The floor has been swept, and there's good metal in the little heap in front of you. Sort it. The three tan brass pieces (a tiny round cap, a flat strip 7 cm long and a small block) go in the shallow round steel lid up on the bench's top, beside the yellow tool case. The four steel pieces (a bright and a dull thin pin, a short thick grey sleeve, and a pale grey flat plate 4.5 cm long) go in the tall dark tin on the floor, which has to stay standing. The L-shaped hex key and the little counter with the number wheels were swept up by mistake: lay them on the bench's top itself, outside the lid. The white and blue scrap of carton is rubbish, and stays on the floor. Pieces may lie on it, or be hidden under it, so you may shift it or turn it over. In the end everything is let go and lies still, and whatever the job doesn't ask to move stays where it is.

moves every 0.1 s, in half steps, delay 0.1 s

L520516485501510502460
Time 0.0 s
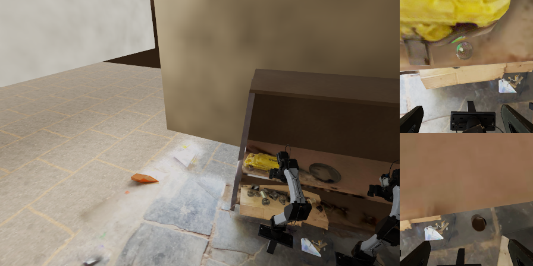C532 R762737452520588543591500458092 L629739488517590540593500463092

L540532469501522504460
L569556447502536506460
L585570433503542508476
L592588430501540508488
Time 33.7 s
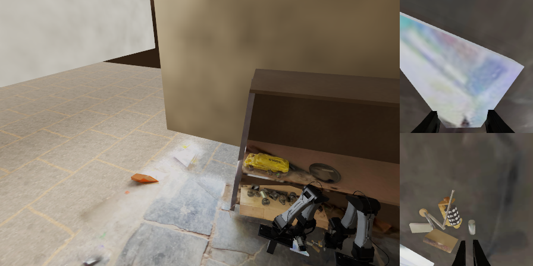C532 R717848440488599512581517444011 L668854453499600500400499499051

R493510479491500503500
R493510479492500503500
R492510482493500504500
R492510482492500503500
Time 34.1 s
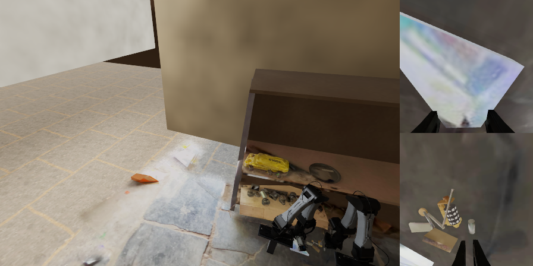C532 R717848440487599511581517444011 L668854453499600500400499499051

R494510481492500503500
R494510481492500503500
R494510481492502503500
R494510481492502503500
R494510481492502503500
R494510481492500503500
R494510481492500503500
R495508485495500504500
R495508485495500504500
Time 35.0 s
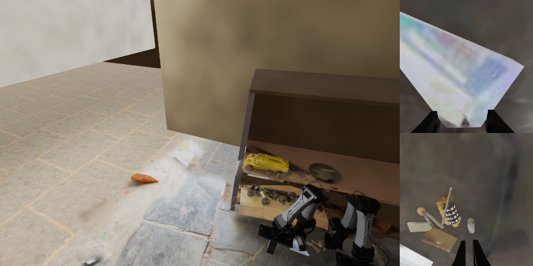C532 R716849439487599511581516444011 L668854453499600500400499499051

R495508485495500504500
R495508485494500502500
R495506485494500502500
R495506487494500502500
R496512489494500502513 L502500499500500500516
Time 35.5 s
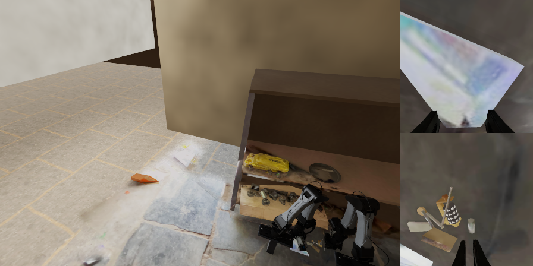C532 R716849439487599511581517444011 L668854453499600500400499499051

R499518490494500502513 L502500499500500500516
R499520490494500502507 L503500501500500500514
R499520496
R499522503
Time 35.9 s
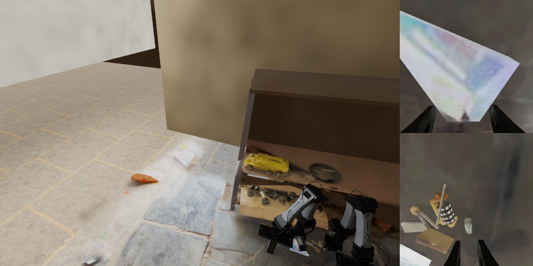C532 R716851438487599509581516444022 L668854453499600500400499499066

R498520505
R498520505
R498520505
R497520503
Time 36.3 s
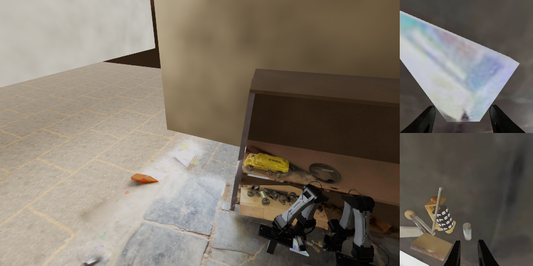C532 R716853438487599508581515444022 L668854453499600500400499499066

R496516501
R497512503
R497508503
R497508503
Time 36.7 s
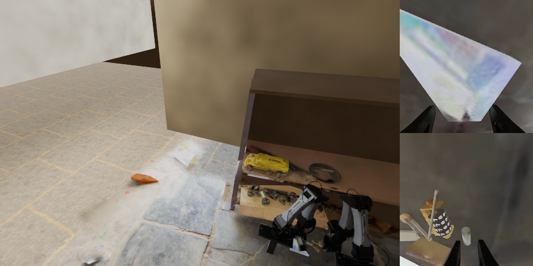C532 R716855438487599508581515443022 L668854453499600500400499499066

R497508503
R497508503
R497506503
R497506503
R497506503
R496506501
R496506501
R496506501
R496506501
R496506501
R497506503
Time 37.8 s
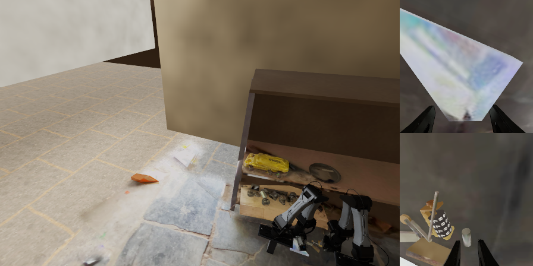C532 R716855438487599508581515443022 L668854453499600500400499499066

R496504501
hold
hold
R497500499501500502477
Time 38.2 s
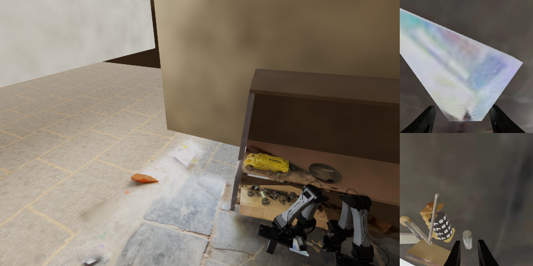C532 R716855438487599508581516443022 L668854453499600500400499499066

R497500499501500502477
R499500498498500501492
R501502496498500501492
R501502496498500501492
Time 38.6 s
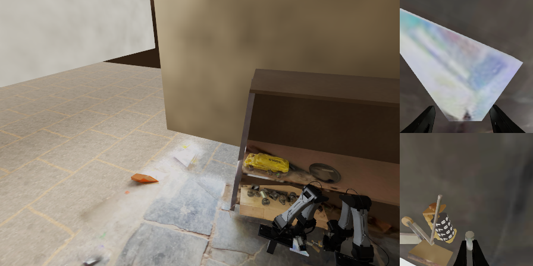C532 R716855439486599509581516444008 L668854453499600500400499499066

R501502496
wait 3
R499482498
R499462498
R503428503502502499492
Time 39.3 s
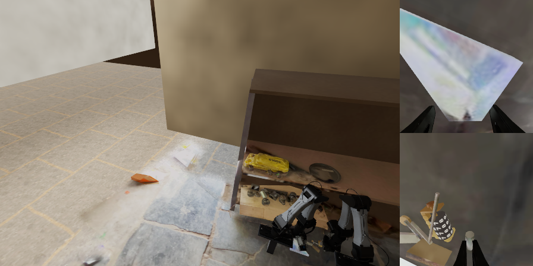C532 R716855437486599506581515443008 L668854453499600500400499499066

R508404516508504499492
R552398510505520496492 L500474500
R594402504500536494492 L500446500
R632416502497548491492 L537424498507492502500
